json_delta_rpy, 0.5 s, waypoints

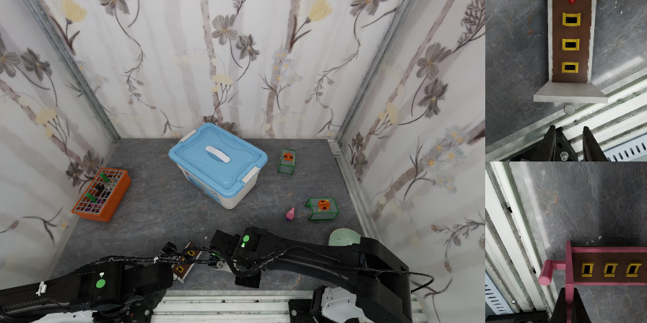R 96 -84 79, 0 -1 -100, 99 -16 0, 6. L 67 175 83, 22 -13 -97, -49 -87 1, 28. Camera -57 -60 803, 63 -1 -77, 0 -100 1

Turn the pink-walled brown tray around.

{"right": {"position": {"x": -0.3, "y": 3.3, "z": -9.1}, "rotation": {"roll": 1.3, "pitch": -0.1, "yaw": 1.3}, "grip": 0.00}, "left": {"position": {"x": 0.0, "y": -0.2, "z": -0.2}, "rotation": {"roll": 0.0, "pitch": -0.1, "yaw": 0.0}}}
